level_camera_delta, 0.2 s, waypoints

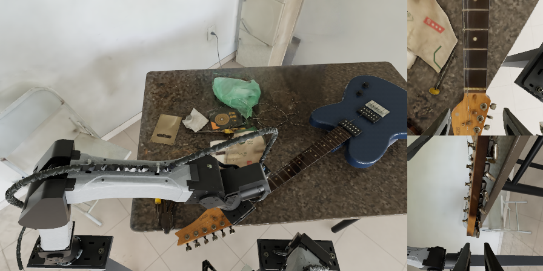R 9 705 90, -37 11 92, 23 97 -2, 18. L 88 613 229, 34 91 23, 56 0 -83, 61. Camera 737, 0 81 59, 100 0 0

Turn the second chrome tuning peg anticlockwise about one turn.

R500499500502500498499 L500505500501501501501
